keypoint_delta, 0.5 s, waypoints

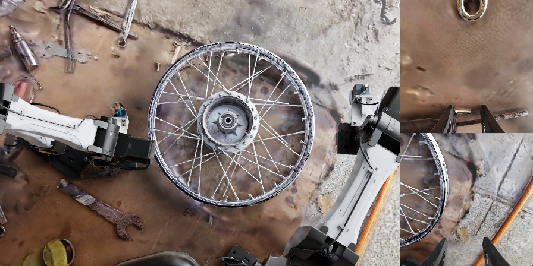R 338 1106 166, 0 99 12, 100 0 -2, 45. L -201 1274 133, 0 99 -14, 100 0 -5, 35. Camera 1288, 0 99 16, 100 0 0

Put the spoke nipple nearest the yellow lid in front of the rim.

R500500500495500500504500500 L498500500484501501519501499
